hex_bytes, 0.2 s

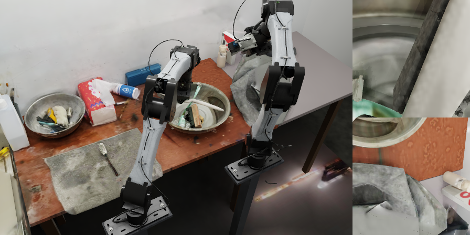R 255 698 1019, -27 87 41, -38 -48 79, 21. L 19 925 1012, -7 99 14, 11 -13 99, 10. Camera 1007, 0 71 70, 100 0 0

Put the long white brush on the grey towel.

800800800800800800C558158556F97AA7D27F1F02
